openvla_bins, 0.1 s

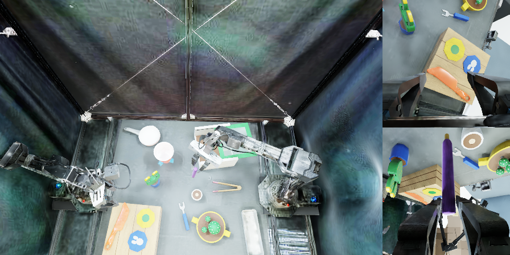R 19 185 1023, -39 76 53, 81 55 -20, 18. L -305 276 933, 48 53 70, 34 62 -71, 65. Camera 1220, 2 -43 -90

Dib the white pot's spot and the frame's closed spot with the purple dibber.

129 133 126 129 127 126 0 128 128 128 128 128 128 255
